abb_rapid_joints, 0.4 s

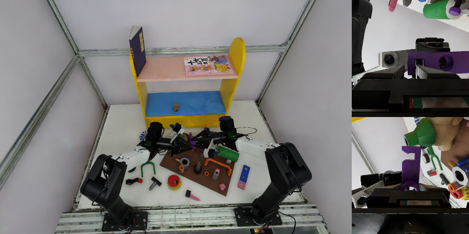R joints 20 98 53 9 -69 -102, 309 -30 173, -3 98 -21, -36 -21 -91, 30. L joints -26 94 48 24 68 -1, 269 -4 197, -9 -98 -15, 93 -3 -36, 17. Camera -118 62 877, 65 -1 -76, -3 -100 -2
T_ROB_R: MoveAbsJ [19.8,98.0,53.4,9.3,-68.9,-101.6], vmax, fine, tool0;
T_ROB_R: g_MoveTo 30.4;
T_ROB_L: MoveAbsJ [-26.2,94.3,48.4,23.7,67.6,-1.4], vmax, fine, tool0;
T_ROB_L: g_MoveTo 16.9;

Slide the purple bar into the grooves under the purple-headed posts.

T_ROB_R: MoveAbsJ [19.8,97.7,53.0,10.0,-69.6,-101.3], vmax, fine, tool0;
T_ROB_R: g_MoveTo 18.5;
T_ROB_L: MoveAbsJ [-22.0,91.9,48.4,14.8,72.0,4.2], vmax, fine, tool0;
T_ROB_L: g_MoveTo 15.6;
